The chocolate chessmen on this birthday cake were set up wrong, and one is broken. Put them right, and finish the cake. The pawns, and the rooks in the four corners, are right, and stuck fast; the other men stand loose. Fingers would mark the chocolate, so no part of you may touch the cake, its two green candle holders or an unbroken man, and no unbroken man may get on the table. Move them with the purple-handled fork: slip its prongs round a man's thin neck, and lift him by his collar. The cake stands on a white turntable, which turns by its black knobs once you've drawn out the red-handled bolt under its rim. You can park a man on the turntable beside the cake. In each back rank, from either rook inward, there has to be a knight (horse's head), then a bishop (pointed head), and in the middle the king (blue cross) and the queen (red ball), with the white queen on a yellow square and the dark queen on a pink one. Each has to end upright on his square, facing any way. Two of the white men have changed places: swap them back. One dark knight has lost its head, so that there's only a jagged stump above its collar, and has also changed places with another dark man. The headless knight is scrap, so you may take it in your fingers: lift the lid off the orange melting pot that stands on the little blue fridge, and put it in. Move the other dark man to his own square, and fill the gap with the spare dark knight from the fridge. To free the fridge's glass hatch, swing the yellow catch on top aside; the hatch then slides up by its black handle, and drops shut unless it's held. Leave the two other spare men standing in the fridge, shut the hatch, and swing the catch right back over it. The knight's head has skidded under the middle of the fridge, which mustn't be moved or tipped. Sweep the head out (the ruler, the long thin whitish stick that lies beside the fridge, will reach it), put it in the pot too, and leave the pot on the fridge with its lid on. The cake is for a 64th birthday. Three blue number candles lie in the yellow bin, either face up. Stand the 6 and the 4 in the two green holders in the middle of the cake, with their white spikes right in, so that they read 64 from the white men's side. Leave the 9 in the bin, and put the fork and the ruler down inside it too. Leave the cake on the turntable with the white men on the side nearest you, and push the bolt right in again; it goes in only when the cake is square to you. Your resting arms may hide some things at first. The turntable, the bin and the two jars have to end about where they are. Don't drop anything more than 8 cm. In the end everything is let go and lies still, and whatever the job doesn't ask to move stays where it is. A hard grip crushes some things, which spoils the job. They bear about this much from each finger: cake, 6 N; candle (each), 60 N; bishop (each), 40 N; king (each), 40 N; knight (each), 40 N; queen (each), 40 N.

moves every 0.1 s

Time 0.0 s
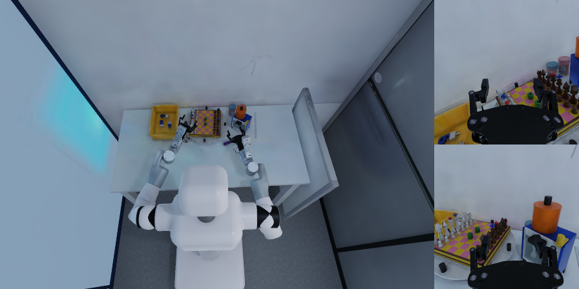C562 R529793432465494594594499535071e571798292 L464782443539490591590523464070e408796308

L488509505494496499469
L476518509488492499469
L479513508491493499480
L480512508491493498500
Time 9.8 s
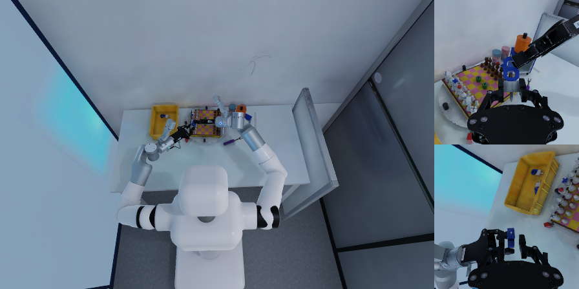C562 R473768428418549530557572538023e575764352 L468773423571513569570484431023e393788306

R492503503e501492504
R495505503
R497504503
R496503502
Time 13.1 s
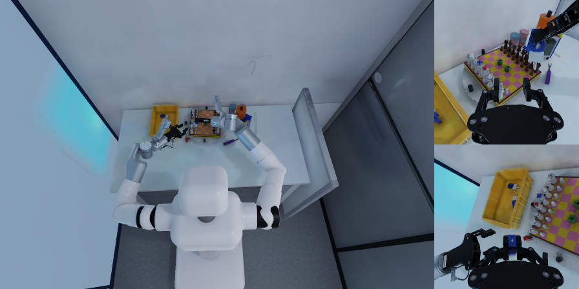C562 R474777438433557547574558535011e573761354 L455787432566525571575491434036e389784308

R499507507503503495491 L493515515499499504500
R500508507503504495491 L494514514499499503500
R504510513505507493491 L490520520499498505500
R502512513505506493491 L488525523498498506500
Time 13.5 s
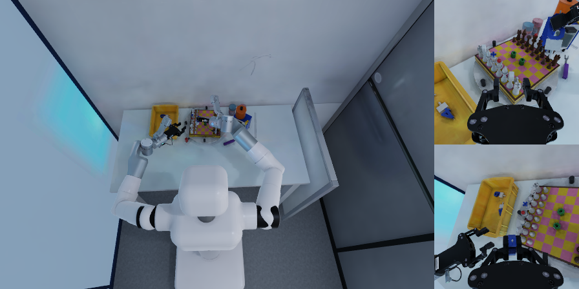C562 R476781443442559556581549532011e571761355 L451795439562531573577495437036e391783313

R499508507503503496491 L493514515499499503500
R501508508503504495491 L493514515499499503500
R504510513504506493491 L491520520499499505500
R502513514504507492491 L488524524498498506500
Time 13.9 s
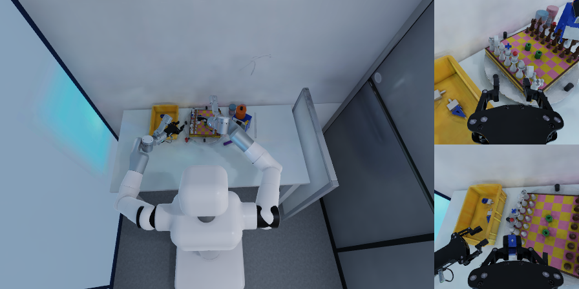C562 R477784448452561564587540528011e568761356 L447803447558536573579499439036e393782319

R501508508503504495491 L493514514499499503500
R501510511504505493491 L498504505
R506515520507510489491 L500500500
R504520521507511488491
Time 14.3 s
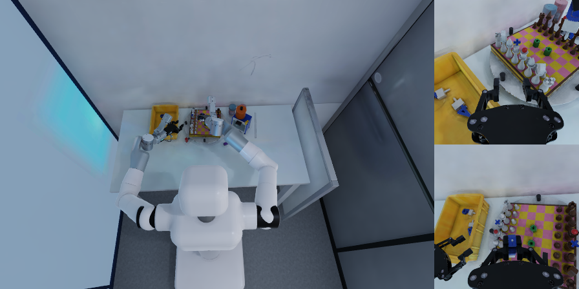C562 R480789456468560574594526519011e563761357 L445805449556537574579500439036e394782321

R504520521507510488491
R502512512504506493491
R501510510503505494491
R504511514505507493491
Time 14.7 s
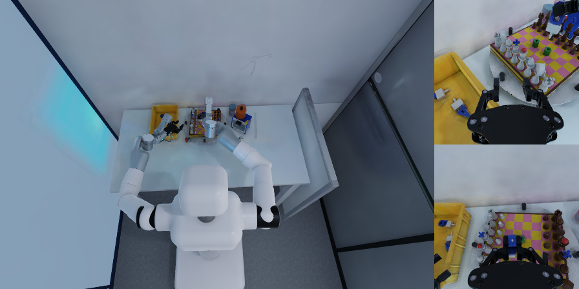C562 R482795462484556581598514510011e555761359 L446805449557537573579500439036e394782321

R502512513504506493491
R500508506502503495491
R501505506502503496491
R502505507502504496491
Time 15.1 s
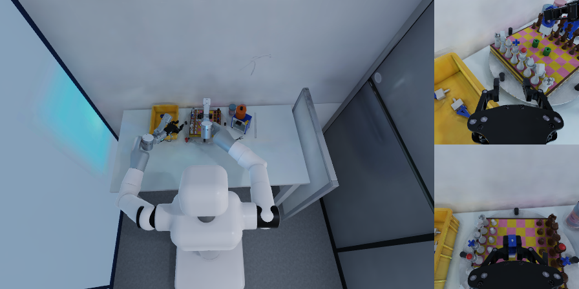C562 R484798466493554584600507504011e550761359 L446805449557537573579500439036e394782321

R501506506502504496491
R500505505502503497491
R500505505502502497491
R500504505502502497491
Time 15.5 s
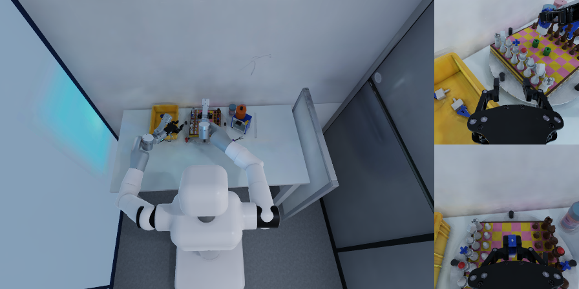C562 R485800469499551586600502500011e545760359 L446805449557537573579500439036e394782321

R500504505502502497491e489493503
R499503503501502498491e492493503
R499500502
R498499500
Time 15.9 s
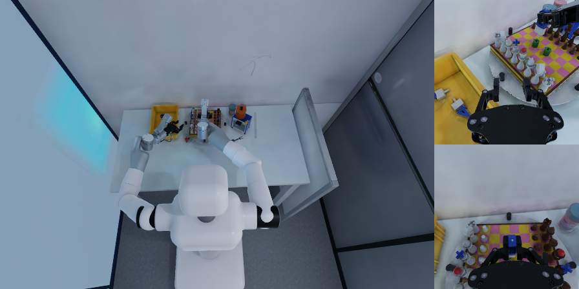C562 R485801470502550586600500498011e543758360 L446805449557537573579500439036e394782322

hold
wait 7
R499503500 L491505506495494502500
R498506500499500499491 L481510512490488503500
R500509500 L479507516490486503500
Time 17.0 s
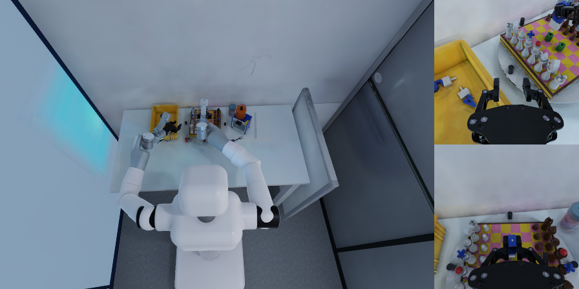C562 R484802470502551586600499498011e542758360 L440809452547546575585497448036e395782323

R501510500 L478507516490486503500
R502512500 L478508515490486503500
R501515499 L478508516490486503500
R501511499 L479509516490486503500
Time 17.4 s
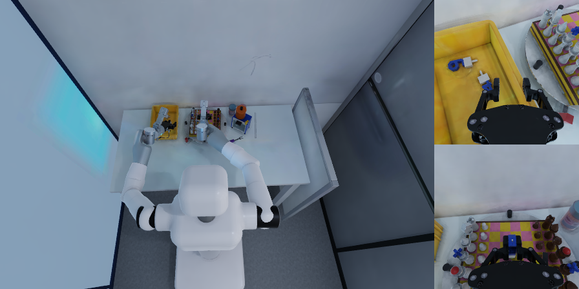C562 R484805470503550586600499498011e540759359 L430813457529560575594495467036e400781330

R500508499 L479508516490485503500
R501507498 L481509516490485503500
R501506498e503497502 L483509516490486502500
R500503499e503496502 L491504510494492501500
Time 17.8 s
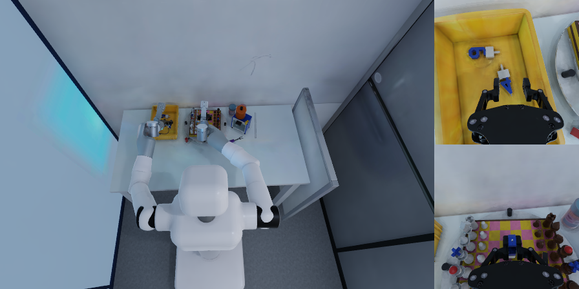C562 R484806470503551586600499497011e540759360 L423817463513571570599495487036e408779338

R500502499 L493504509494492502500
R501502499 L491509510492490503500
R501502500 L496506510493492501500
L499505508495493501500
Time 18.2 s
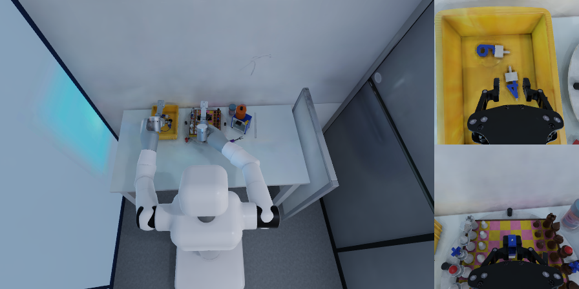C562 R484806470502551586600499498011e541758360 L420820466503577564600497499036e414775345

L502505506496494502500
L506505505496496501500e510489511
L503504505497496501500e507488511
L501503505497496502500
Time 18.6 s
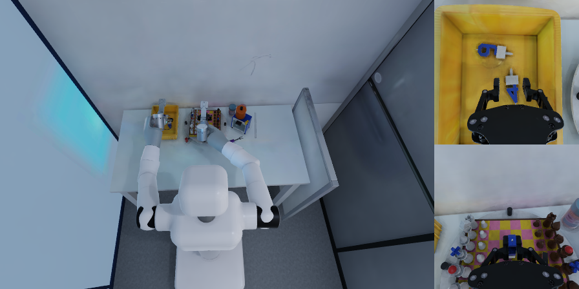C562 R484807470502551586600499498011e541758360 L421823468497580560600498506036e418772350

L505504505497496501500
L505503505497497501500
L502501502
hold
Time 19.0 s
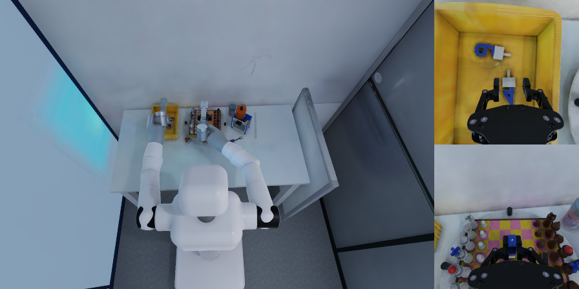C562 R484807470502551586600499498011e541758360 L422824469495582557600499509036e422769353

hold
hold
R500500500500500500514 L499509502
R500500500500500500512 L499518505
R500499500500500500509 L501522504
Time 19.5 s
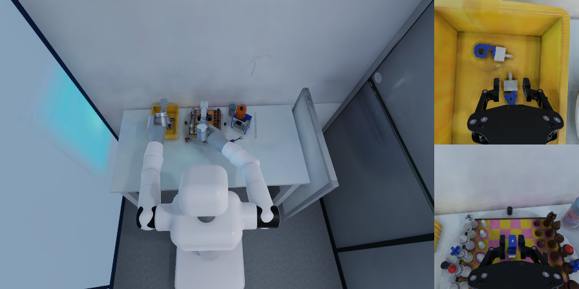C562 R484807470502551586600499498021e541758360 L421828470495582557600500510036e423767354

L501520504
R500493489501499499500 L501515503
R500487477501498497500 L500510501
R498491476502493492500 L501505501500500500463
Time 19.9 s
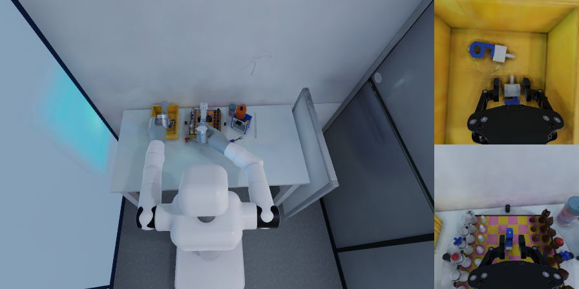C562 R485804464503550587600495500021e546759360 L421834471494582557599500510030e425764356

R497497479504490488500 L502501500500500500463
R501500480505490485500 L502500500500501500476
R501501480504489485500 L501500500500501500477
R502500482504489485500 L500501500500500500477
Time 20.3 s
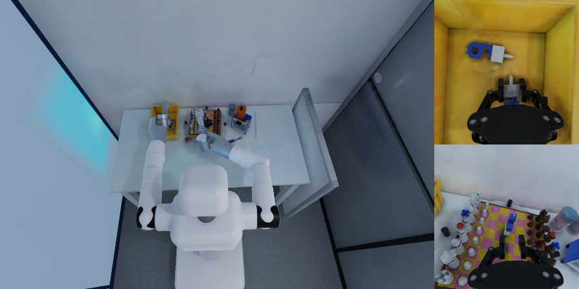C562 R485804456499544590595474514021e554759360 L422834471495582557600500509023e426764356

R503497483505490485500 L499500500500500500477
R502497482505489485500 L500487500
R501497482505489485500 L500475500
R503497483505490485500 L500481502
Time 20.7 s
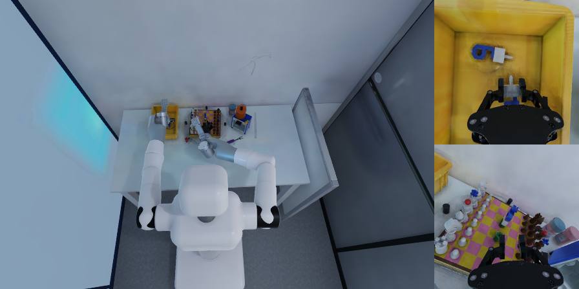C562 R486803449494538592584452525021e561757360 L422828472495582557600500509023e424765355

R502497483505490485500 L500494501
R502497483505489485500
R502497482505489485500
R503497482505490485500e515495498
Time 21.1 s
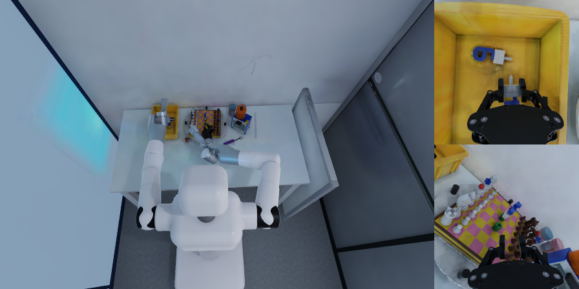C562 R487802442488533594567433532021e567753360 L422828472495582557600500509023e424765355

R502497482505490485500e514495497
R502499482504490485500
R502499482504489485500
R503497483505489485500
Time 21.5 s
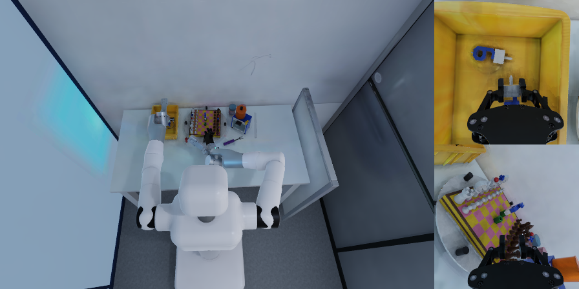C562 R488802435481529594545418535021e571750360 L422828471495582557600500509023e423766355

R503497482505490485500
R502497485504491487500 L497490489500500498490
R502497488503493490500e508492499 L495480479500501496490
R503497489503494491500e508493499 L492475476501502495490e469520478
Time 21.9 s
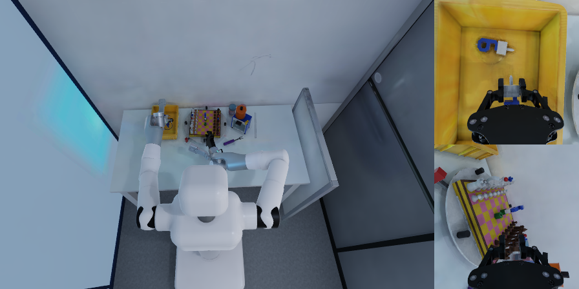C562 R489801429475528593526410534021e575745360 L421823466499583556600495509023e418771350

R501499492502496494500 L496483484501502497490e477509486
R501499492502495493500 L497484483500502498490
R501498490503494491500 L505481476499502495490
R502498489503493490500 L503476475500502494490
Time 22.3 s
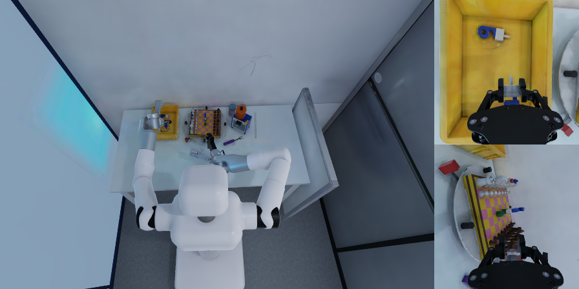C562 R489801425471528591512406532021e576741360 L421815457506583556599488506023e411775344

R501498493502496494500 L501485485500502497490
R502497494502496494500 L508490487500501499490
R501498490503494492500 L525490482500502495490
R502498489503493491500 L529489480500503494490
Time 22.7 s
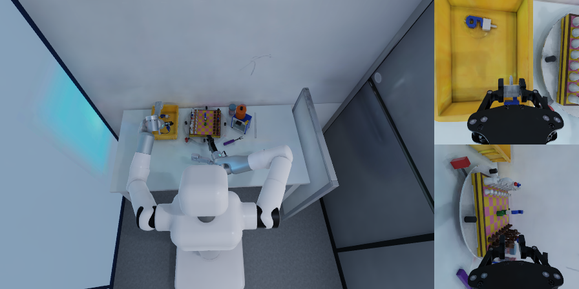C562 R490800421466528590500404529021e576737361 L427810450513582555598482504023e405776340

R502499493502496494500 L517493487500502497490
R502497494502496493500 L520495490500502497490
R501497490503494491500 L528496488499501495490e495500497
R500497488503493491500 L536496487500502495490e494499497
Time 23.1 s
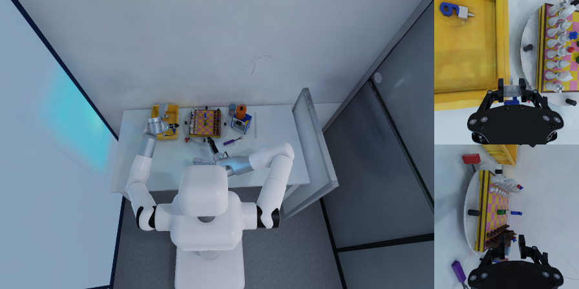C562 R491800418463529589487404526021e576732361 L438807445520582554597475502023e404778337

R499499492502495494500 L521498492500502499490
R500498492502495494500 L523498492500502497490
R500498490503494491500 L531498490499501495490e496498499
R500498488503493490500 L538497488499502494490e494495500
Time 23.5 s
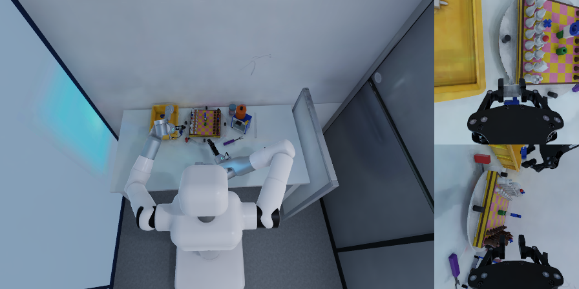C562 R491800414460530587475406521021e575727362 L449807441526581553595469500023e403778337

R499498492502495494500 L521498492
R500498492502496494500e501494499 L522497493501502498490
R500498490503494491500e500491500 L530497490500501496490e498497502
R501499489503493491500 L538498487499502495490e499497503
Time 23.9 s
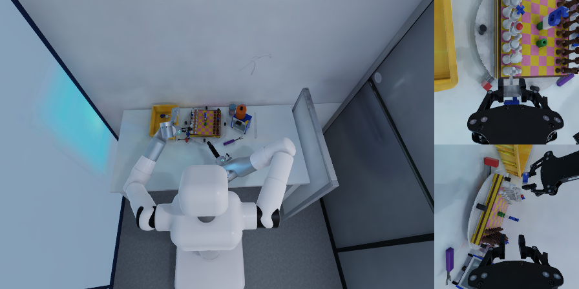C562 R492800410457531584463408515021e575724362 L460806437531580552594465499023e403777337

R501498493502496494500 L522498492
R497500500501497495500 L524497493500502497490
R493503505502496495500 L532496490500502495490
R493502508503496495500e493499502 L535497488500502495490e505501503
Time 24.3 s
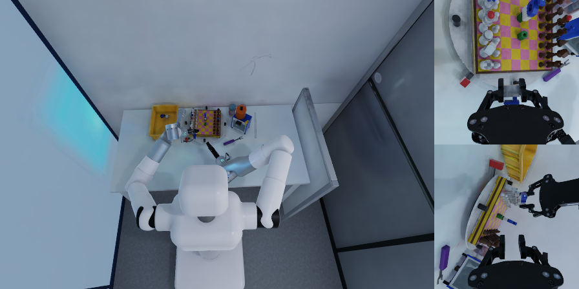C562 R490800410454533583455411510021e572720363 L471805433536578551592460497023e405778338

R496502506501498497500e498502501 L525499491500502496490e501498503
R499501503 L520498493500502497490
L519497494
L520498494500501497490
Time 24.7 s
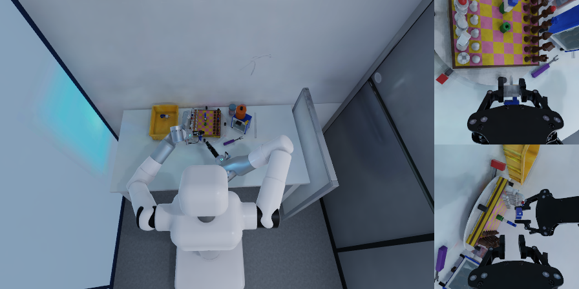C562 R490801412454533583453412509021e572721363 L479804431539577551590457495023e406778339

L517499495500501497490
Re506506498 L513499496e500497503
Re508508498 L512498496500501499490e499495504
L509497498
